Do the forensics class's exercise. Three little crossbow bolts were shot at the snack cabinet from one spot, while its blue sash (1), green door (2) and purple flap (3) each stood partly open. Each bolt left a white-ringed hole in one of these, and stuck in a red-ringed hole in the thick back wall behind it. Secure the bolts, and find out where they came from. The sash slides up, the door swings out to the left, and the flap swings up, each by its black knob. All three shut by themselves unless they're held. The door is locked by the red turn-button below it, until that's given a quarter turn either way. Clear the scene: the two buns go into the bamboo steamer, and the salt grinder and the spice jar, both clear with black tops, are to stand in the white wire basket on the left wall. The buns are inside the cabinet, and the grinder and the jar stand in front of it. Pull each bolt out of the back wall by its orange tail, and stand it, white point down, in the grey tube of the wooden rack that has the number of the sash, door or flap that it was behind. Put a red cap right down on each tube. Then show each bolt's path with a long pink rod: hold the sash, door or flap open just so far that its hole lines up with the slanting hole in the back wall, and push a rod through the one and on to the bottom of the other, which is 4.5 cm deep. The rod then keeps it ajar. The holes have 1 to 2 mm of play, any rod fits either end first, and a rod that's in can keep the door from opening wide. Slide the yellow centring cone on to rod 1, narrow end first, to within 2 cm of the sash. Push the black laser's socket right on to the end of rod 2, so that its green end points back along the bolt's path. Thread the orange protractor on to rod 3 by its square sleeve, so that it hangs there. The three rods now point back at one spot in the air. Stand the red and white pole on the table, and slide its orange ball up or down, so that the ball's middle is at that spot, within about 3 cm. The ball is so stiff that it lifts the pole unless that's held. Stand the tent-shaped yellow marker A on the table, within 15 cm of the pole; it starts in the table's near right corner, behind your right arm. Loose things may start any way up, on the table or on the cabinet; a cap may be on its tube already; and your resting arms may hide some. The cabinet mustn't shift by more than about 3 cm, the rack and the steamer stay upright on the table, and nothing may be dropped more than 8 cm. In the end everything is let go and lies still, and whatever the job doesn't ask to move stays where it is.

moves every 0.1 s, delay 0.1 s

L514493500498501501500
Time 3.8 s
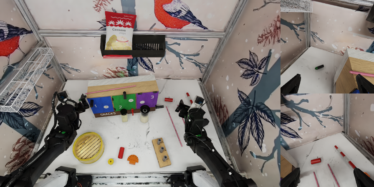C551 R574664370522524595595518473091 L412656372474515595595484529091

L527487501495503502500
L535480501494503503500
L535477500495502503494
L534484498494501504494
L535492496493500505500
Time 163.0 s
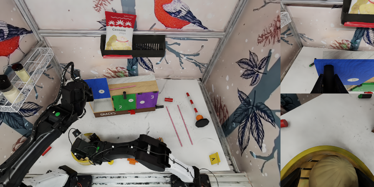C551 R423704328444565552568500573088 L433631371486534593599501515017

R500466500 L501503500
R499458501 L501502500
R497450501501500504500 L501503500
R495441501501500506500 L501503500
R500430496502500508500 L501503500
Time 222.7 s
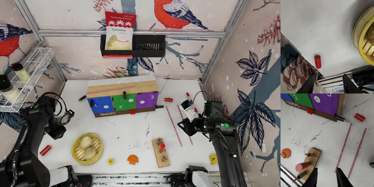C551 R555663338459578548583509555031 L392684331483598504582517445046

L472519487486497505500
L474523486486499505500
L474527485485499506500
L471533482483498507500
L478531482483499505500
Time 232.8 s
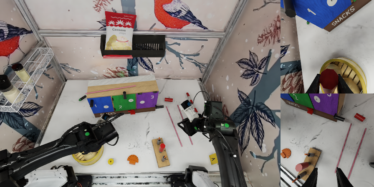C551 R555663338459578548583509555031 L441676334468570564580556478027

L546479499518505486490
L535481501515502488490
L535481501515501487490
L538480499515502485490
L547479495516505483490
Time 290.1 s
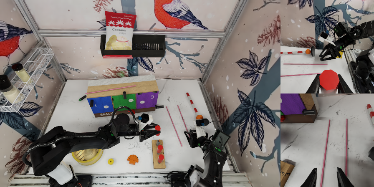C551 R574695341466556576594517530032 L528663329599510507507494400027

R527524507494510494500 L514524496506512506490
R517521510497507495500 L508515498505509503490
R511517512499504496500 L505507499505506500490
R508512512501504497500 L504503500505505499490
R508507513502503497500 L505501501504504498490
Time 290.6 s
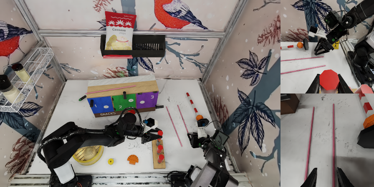C551 R582706343476565572597516518032 L531674328598519496497496400027

R506506511502503497500 L505499501504503498490
R505505510502502498500 L505498502504502497490
R505505508502502499500 L504496502504502497490
R504506508 L504497502504502497490
R503506507501502499500 L504498502504503497490
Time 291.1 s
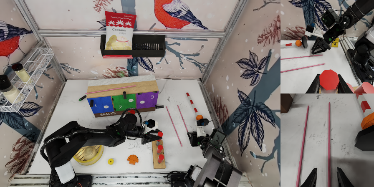C551 R583709345479565573598514516032 L532676327598520495496496400027

R502503506 L504497502504503497490
R502500504 L504496502504502497490
R502499503 L504493502504502496490
L504492502505502496490
L503493501504502497490
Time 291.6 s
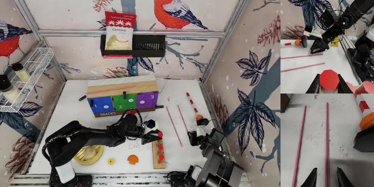C551 R584710347481565574598513515032 L532677327598520494495496400027

L503493501504502497490
L503494502503502497490
L503494502503501498490
L502495502
L501496500
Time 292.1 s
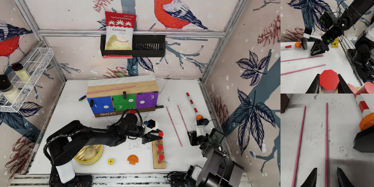C551 R584710347481565574598513514032 L532677328598518494494499400027

L500497500
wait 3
L500505499
L500512498500500499490
L500517499
L499524500
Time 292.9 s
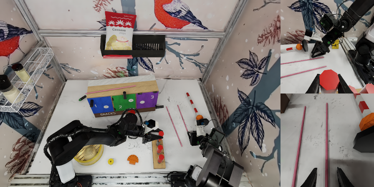C551 R584710347481565574598513514032 L533676328599516494493502400027

L497528500
L496528499
L495526499
L495524498
L495522497
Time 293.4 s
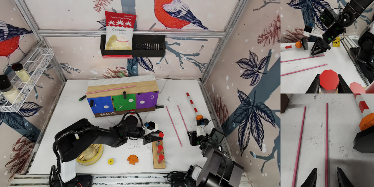C551 R584710347481565574598513514032 L533682329599516494493502400027

L496520497
L496520497498499502490
L495521497497499502490
L495519497497499503490
L495520497497499503490
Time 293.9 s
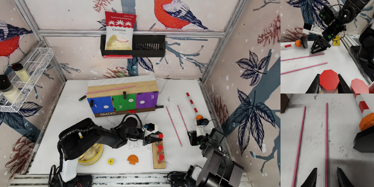C551 R584710347481565574598513514032 L533685329599515494493503400027

L496520498497499503490
L496522497497499503490
L495524497496499504490
L495521497497499503490
L495519497497499503490
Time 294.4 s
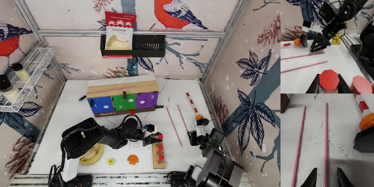C551 R584710347481565574598513514032 L534688329599515494493503400027

L494519497496499504490
L494519497496499505490
L494519497495499505490
L494519497495499505490
L494519497495499505490
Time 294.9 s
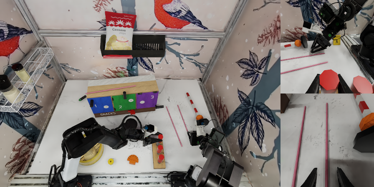C551 R584710347481565574598513514032 L533688329599513494493504400027

L495518498495499505490
L496518498495499506490
L497518499495499506490
L497518499495499506490
L497517499495500506490
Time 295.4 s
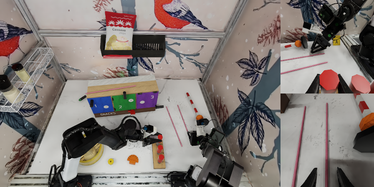C551 R584710347481565574598513514032 L533687328599512494493505400027

L497516498496500505490
L498516499496500505490
L498515499496500505490
L498515498497500505490
L498515498497500505490
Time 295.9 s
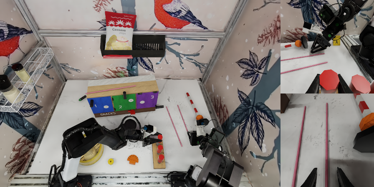C551 R584710347481565574598513514032 L533687329599512494494504400027

L498516498497500505490
L498515498497500505490
L497515498497500505490
L498515498497500505490
L498515498497500505490
L498507498497500505490
L498499498497500505490
L498492498497500505490
L498484498497500505490
L499484498499500503490
L501474499503501497490
L503470500504501495490
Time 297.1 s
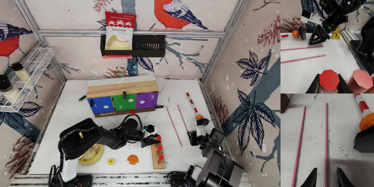C551 R584710347481565574598513514032 L531692328597523494495497400027

L504470500504501494490
L504470500504501493490
L504470500503501493490
L504471500503501493490
L504471501504501493490
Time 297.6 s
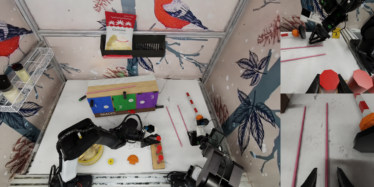C551 R584710347481565574598513514032 L531692328597524494495496400027

L505472501504501492490
L506473502505501491490
L506474502505501491490
L505475503506501491490
L506475503506501491490
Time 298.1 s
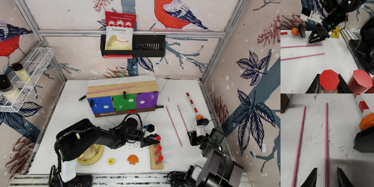C551 R584710347481565574598513514032 L531691328597525494495494400027

L506475502507501491490
L505476502506501492490
L504480502506501493490
L503486502504501495490
L502494501502501498490
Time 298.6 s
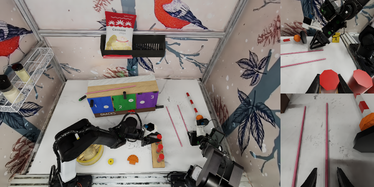C551 R584710347481565574598513514032 L532686328598519494494498400027

hold
L500504500
L500504500
L499504500
L499504500
L499504500
L499504500
L499504500
L499504500
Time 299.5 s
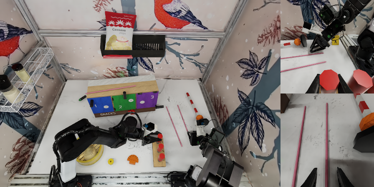C551 R584710347481565574598513514032 L532684328598518493493500400027

L500503500
L500502501
hold
hold
hold
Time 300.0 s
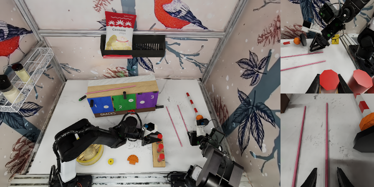C551 R584711347481565574598513514032 L532685328598519493493499400027

hold
L501502502500499499490
L502504504501500498490
L503505506
L504507508
L503510507
L502512505
L501514503
L501515502
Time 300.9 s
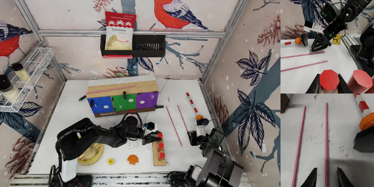C551 R584711347481565574598513514032 L533686330598518494494500400027

L501516501
L501516501
L500516500
L500516500
L499515500
